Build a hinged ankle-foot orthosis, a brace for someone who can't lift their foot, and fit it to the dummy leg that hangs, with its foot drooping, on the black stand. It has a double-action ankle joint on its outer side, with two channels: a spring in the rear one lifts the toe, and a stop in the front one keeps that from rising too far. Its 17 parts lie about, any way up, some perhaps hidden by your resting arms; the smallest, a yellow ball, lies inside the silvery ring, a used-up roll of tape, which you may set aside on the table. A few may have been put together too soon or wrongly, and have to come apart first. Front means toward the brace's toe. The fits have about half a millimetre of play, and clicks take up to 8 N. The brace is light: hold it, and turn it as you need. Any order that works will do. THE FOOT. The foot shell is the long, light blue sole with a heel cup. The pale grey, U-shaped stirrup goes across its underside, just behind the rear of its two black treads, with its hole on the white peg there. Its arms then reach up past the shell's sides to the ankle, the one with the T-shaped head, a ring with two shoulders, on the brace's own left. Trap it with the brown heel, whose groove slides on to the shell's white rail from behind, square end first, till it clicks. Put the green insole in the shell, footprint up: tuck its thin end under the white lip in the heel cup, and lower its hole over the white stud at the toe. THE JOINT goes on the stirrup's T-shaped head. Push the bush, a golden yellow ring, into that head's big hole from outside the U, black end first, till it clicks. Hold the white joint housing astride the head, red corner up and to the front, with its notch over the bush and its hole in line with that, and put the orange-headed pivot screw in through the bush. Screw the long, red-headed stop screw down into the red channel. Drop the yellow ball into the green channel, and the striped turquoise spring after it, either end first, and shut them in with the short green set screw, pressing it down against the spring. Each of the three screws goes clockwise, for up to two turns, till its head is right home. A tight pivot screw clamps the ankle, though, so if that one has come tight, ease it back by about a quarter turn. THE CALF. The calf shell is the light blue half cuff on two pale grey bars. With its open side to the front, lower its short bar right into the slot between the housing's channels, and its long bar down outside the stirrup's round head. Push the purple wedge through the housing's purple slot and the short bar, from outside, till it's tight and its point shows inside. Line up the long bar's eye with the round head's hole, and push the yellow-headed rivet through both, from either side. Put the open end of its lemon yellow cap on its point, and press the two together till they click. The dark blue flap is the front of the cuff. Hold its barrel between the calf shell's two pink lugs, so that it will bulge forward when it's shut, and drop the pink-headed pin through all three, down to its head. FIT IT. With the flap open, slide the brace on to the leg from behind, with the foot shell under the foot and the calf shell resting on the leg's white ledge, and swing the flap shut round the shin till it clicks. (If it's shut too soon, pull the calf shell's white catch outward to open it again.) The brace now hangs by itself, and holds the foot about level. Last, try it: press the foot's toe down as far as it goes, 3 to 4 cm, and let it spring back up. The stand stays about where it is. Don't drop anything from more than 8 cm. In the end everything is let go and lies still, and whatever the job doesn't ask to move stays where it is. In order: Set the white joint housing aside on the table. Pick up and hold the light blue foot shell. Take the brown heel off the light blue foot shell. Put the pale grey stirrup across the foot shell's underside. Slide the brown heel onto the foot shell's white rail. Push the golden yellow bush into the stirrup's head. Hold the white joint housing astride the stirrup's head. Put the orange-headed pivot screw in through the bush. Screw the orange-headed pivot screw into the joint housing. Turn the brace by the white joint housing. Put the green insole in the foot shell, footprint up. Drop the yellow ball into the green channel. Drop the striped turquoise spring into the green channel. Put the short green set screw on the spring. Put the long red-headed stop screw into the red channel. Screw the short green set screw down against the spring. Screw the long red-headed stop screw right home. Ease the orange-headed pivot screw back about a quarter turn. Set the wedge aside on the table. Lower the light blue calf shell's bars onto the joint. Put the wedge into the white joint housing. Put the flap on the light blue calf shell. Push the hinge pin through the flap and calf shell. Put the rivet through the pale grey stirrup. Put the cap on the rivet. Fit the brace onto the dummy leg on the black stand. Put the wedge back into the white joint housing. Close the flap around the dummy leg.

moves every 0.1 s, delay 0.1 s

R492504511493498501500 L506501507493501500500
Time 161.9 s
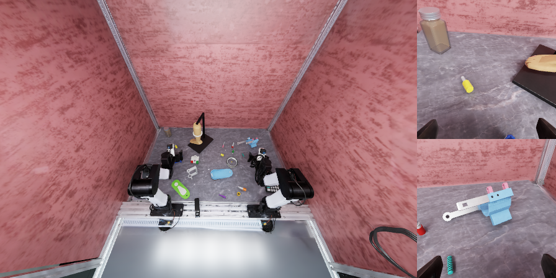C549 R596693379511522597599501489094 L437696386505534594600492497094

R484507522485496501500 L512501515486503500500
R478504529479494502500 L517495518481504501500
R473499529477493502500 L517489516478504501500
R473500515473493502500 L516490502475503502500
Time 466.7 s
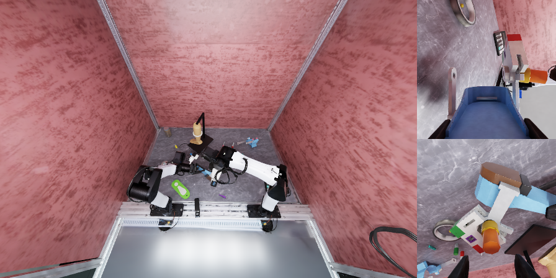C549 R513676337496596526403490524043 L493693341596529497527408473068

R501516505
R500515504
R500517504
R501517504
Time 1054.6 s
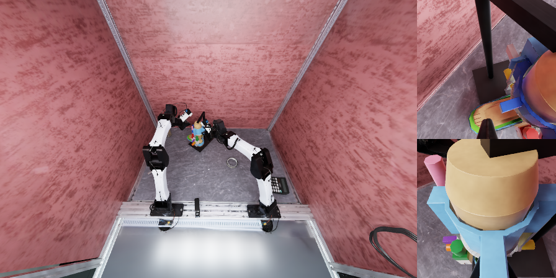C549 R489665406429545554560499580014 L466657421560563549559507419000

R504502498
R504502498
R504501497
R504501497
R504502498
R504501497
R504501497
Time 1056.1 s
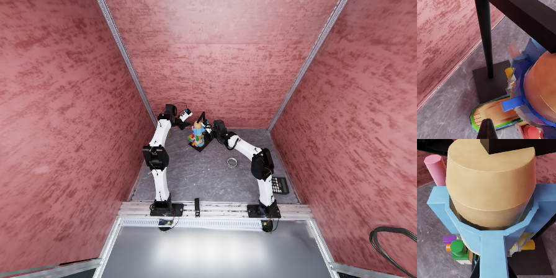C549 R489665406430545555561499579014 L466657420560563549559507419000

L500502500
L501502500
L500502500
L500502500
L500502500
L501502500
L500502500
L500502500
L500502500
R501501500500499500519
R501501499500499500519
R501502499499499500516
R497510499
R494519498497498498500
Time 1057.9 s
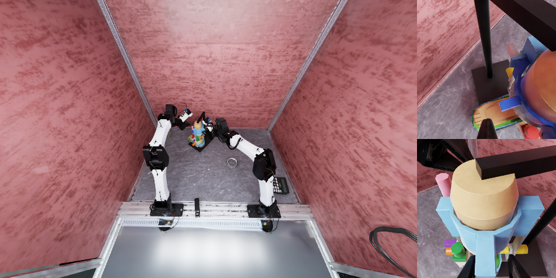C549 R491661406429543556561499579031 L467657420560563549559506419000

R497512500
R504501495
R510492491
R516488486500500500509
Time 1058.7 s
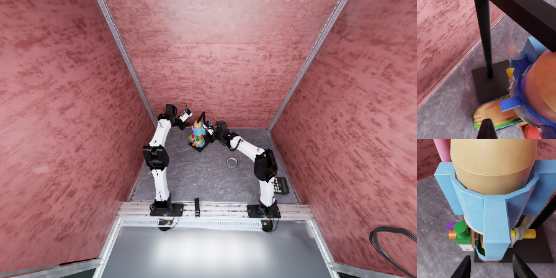C549 R494664401429547552560500580040 L467657420560563549559507419000

R517480492
R516483492
R515483493
R515481493
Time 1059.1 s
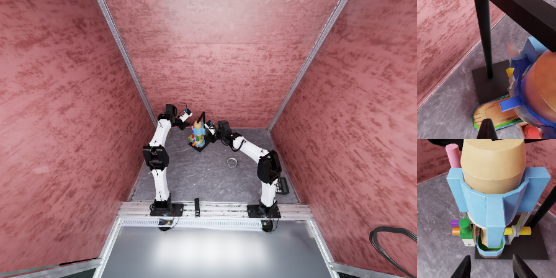C549 R496663400430547553560500580040 L467657420560563549559507419000

R515480493
R514481493
R512484494
R509486496
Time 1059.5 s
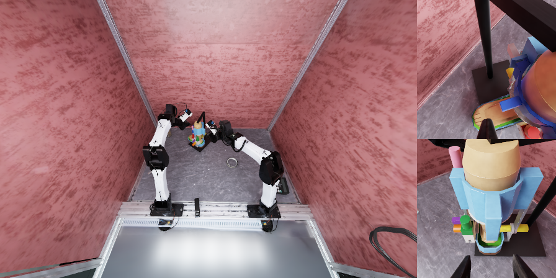C549 R498661399430547553560499580040 L467657420560563549559507419000

R509487496
R508487497
R508487497
R507488497
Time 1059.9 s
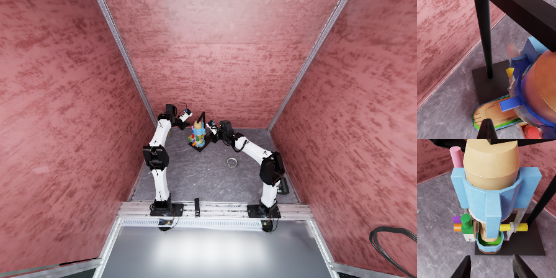C549 R499660398430547554560499580040 L467657420560563549559507419000

R505491498
R502497499
hold
R499503501
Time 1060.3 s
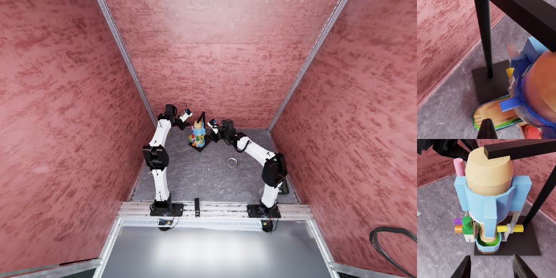C549 R500657397429545555561499580040 L467657420560563549559507419000

R499503501
R499503501
R499503501
R499503501
R499503501
R500502501
R500502501
R500502501
R500502501
R499502501
R499502501
R500502501
R500502501
R499502501
R500502501
L497512504496498497500
L493524508492496494500
L491536511489494490500
L489543512487492489500
L493541511487492487500
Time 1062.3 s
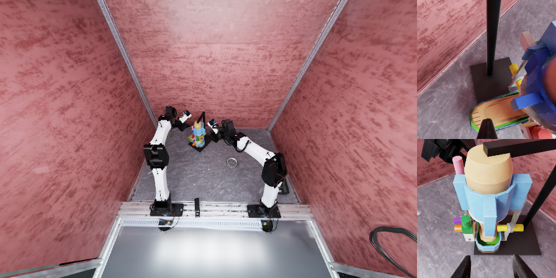C549 R500657398429545554561499580040 L464668423562564545563494422000

L498535512488493487500
L501519509493495490500
L502518508493496490500
L502516506493496490500
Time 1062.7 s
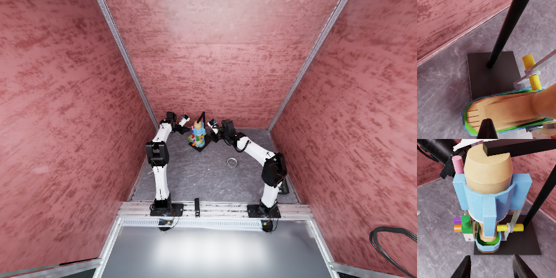C549 R500658398429545554561499580040 L463679425565564542567480428000

L502518506493496490500
L501516504494496492500
L501513503494497493500
L502509503496497494500
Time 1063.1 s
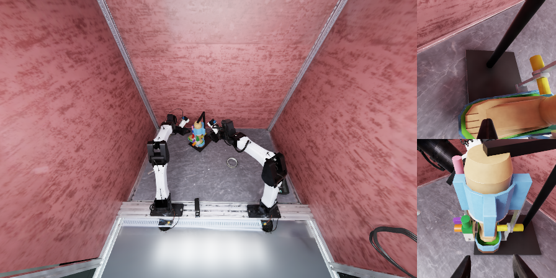C549 R500657398429545554561499580040 L463685427568562540568470433000

L501507503496498494500
L501507503497498494500
L500508503497498495500
L500508502497498495500
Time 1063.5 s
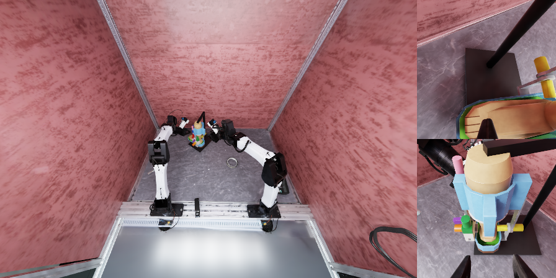C549 R500657398429545554561499580040 L463688428569560540568465435000

L501508502496498495500
L501507501497499496500
L501505500497499497500
L501502500
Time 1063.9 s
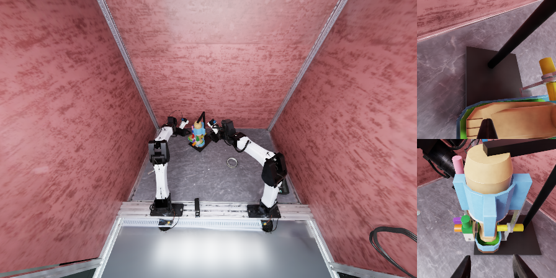C549 R500658398429545554561499580040 L463690428571559540568461438000

hold
hold
L501503500
L501506501499502499500
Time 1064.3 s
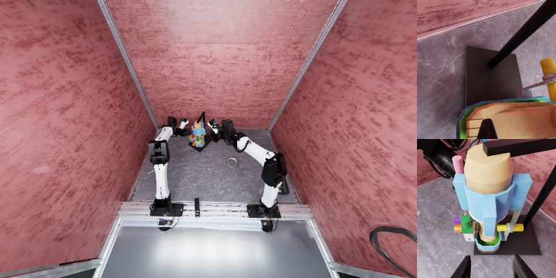C549 R500658398429545554561499580040 L463690429571559540568460438000

L500510501
L498512500
L500507500
L504503499503502500500
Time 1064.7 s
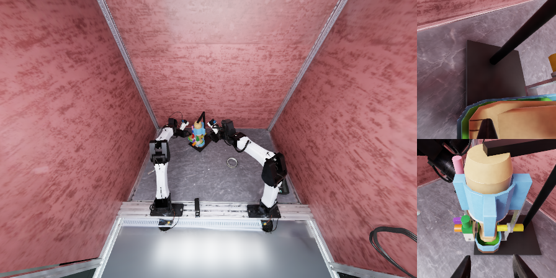C549 R500657398429545554561499580040 L463695429571559538567458439000

L505506498502502500500
L506507497
L506506497
L507507497
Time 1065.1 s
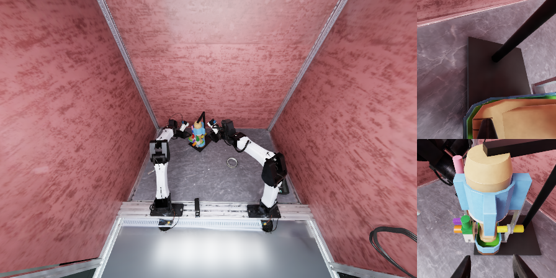C549 R500657398429545554561499580040 L463698428572558538567458439000

L506508496
L506507497500501502500
L506509496
L506511496499500503500
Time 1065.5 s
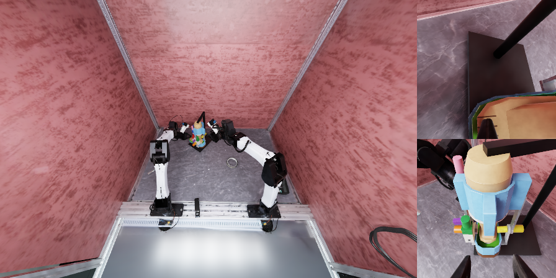C549 R500657398429545554561499580040 L463701428572558538566458438000

L506516495498499503500
L505516495497499503500
L504515497497499504500
L503512498497499504500
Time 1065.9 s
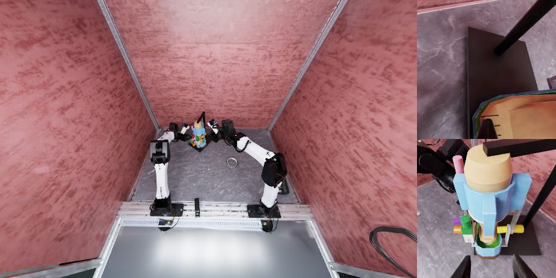C549 R500657398429545554561499580040 L464704427572558538566458438000

L503514496497499504500
L503517495496499504500
L503520494495499504500
L504520493494499504500
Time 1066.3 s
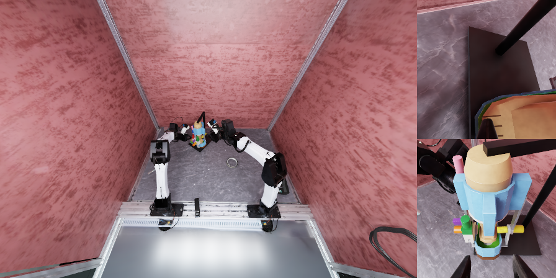C549 R500657398429545554561499580040 L464705427572558539567459438000

L504520493494499504500
L504519493494499504500
L503518493494499504500
L503518493494499504500
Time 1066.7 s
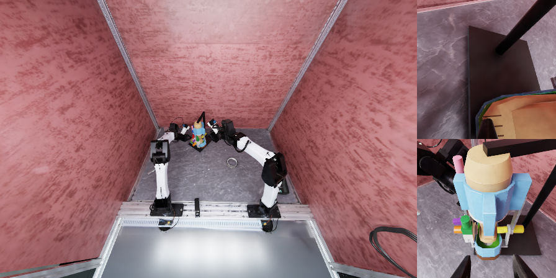C549 R500657398429545554561499580040 L464705427572558539567458438000

L503518493494499504500
L503518493494499504500
L503517493495499504500
L503517493494499504500
L503516492494499503500
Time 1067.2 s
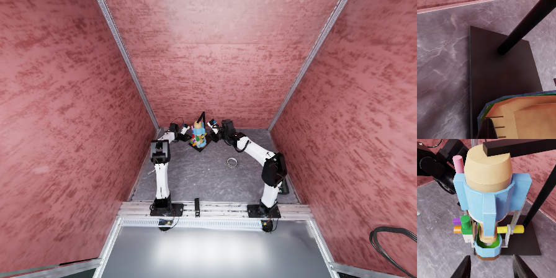C549 R500657398429545554561499580040 L464705427571558540568460438000

L503516491493499503500
L503516491493500502500
L503515490493500502500
L503515490493500502500
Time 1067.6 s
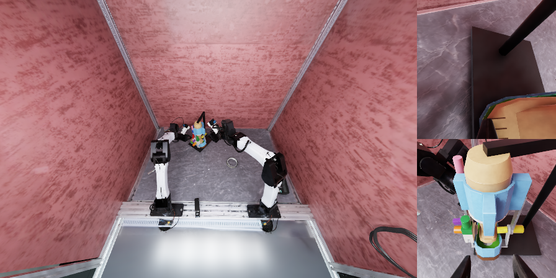C549 R500657398429545554561499580040 L463705428570559540568460438000

L500507495495500501500
L496500500498501500500
L497493500
L497486500499501499500
L495482501
L494477503
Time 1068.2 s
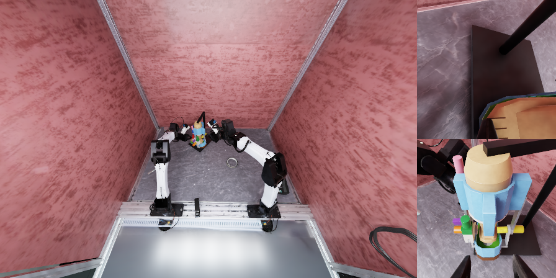C549 R500657398429545554561499580040 L463705427570560538568458440000

L493472505502502499500
L493470507504502499500
L493469506504502499500
L492469505504502498500
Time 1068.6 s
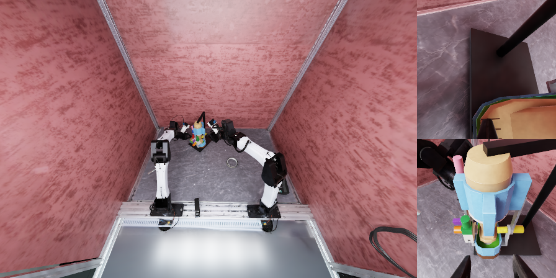C549 R500657398429545554561499580040 L463701428570561537568458440000

L495468505504502498500
L499468505505502498500
L498468504505502498500
L495466505505501498500
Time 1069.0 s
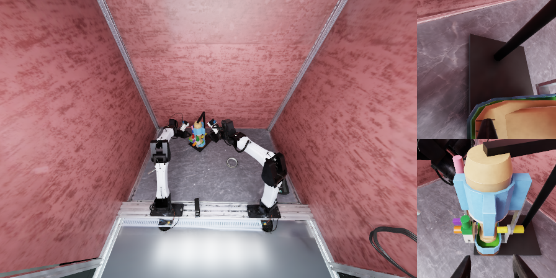C549 R500657398429545554561499580040 L463698429570561536568458440000

L494465505505501498500
L494464505506501498500
L494470505506501498500
L495475504506501498500
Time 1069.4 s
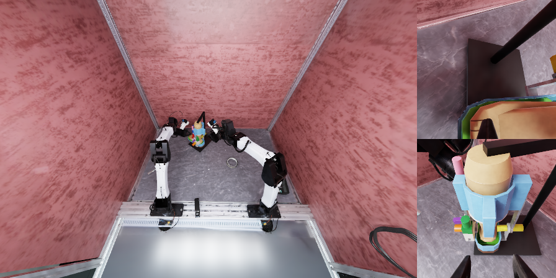C549 R500657398429545554561499580040 L463694429570561536568457440000

L495476505506501498500
L495476506507501498500
L495476506507501498500
L494476507507501498500
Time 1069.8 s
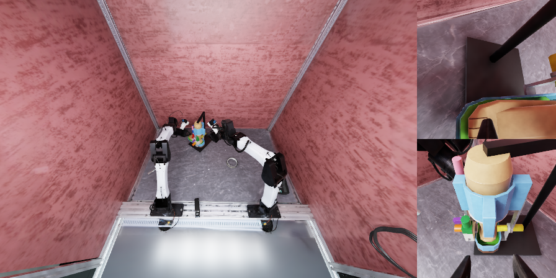C549 R500657398429545554561499580040 L463693429570562536568457441000

L495478506507501498500
L497483503505502498500
L500490500503502498500
L503491500502502499500
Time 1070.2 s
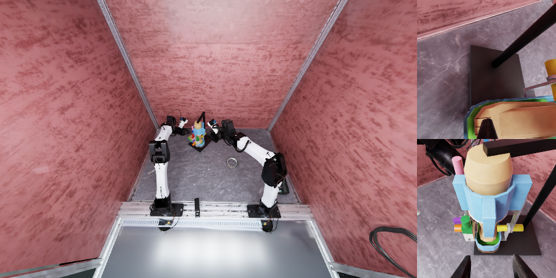C549 R500657398429545554561499580040 L461689430571559538567459438000

L503494499
L502496499
L502499499
hold
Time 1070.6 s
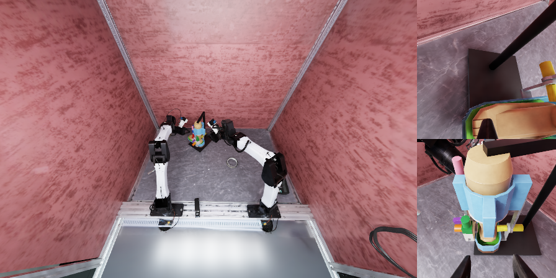C549 R500657398429545554561499580040 L461688430572558538566459437000

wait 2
L492494496500500500520
L483489492500499500520
L475484489500500500540
L469479487501499500540
R503498497500500500540 L468473486502499500540
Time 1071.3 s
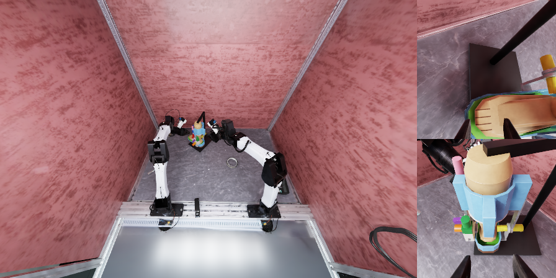C549 R500657398429545554561499580040 L456688428572559537567457439051

R506496495500500500540 L473471486503500500540
R506495495500500500534 L482473489503501500528
R508490494500500501514 L486475490503502500512
R508485493501500501507 L489478491503502500500
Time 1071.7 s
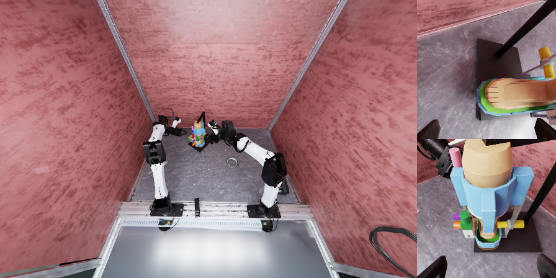C549 R501660398430547554561500579092 L448684426571559538567458439092

R508484491 L489481491
R508483491 L488484491
R508484491 L489484492
R509486490 L493485494
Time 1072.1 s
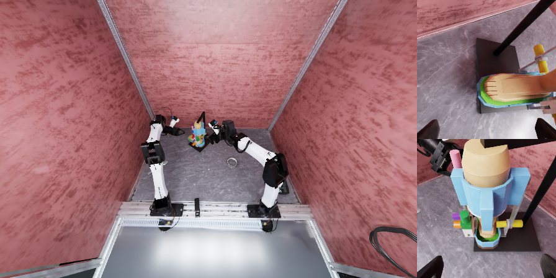C549 R502658397430546554561499579092 L445682424572559537566458438092

R510487489 L496486496
R511486488 L499488497
R509486490 L499488498
R507487491 L499488498
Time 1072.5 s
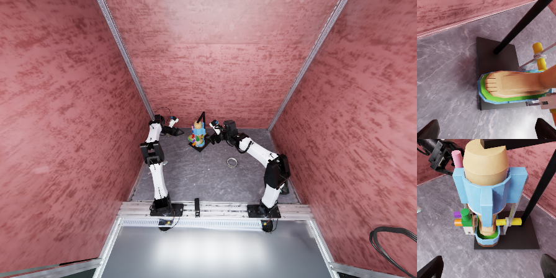C549 R504657396430546554561500579092 L444681423572559537566458438092

R505489492 L499488498
R505491493 L498488499
R505491493 L498489499
R504491493 L498493500
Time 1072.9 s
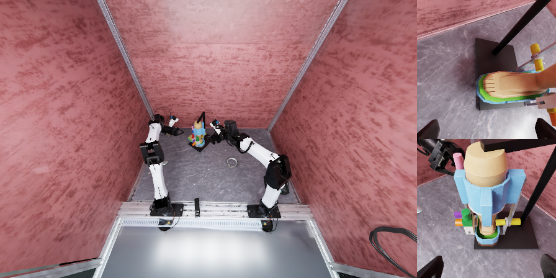C549 R504656395430546554561500579092 L444679423572558538566459437092

R504491494
R502494496
R501499498 L500503500
R500503500 L500503500
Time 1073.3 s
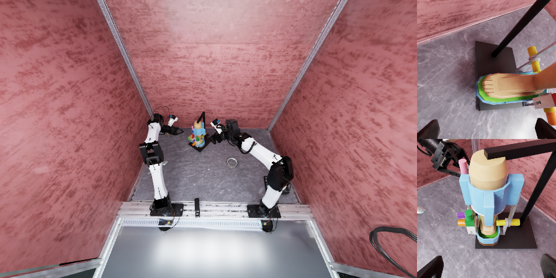C549 R505653394429545555561499579092 L444677423572558538566459437092

R500504501 L500503500
R500502501 L500503500
R500502501 L500503500
R500502501 L500502500
R499502501 L500503500
L500503500
L500502500
L500502500
L500502500
L500502500
L500502500
L500502500
L500502500
L500502500
L500502500
L500502500
L500502500
L500502500
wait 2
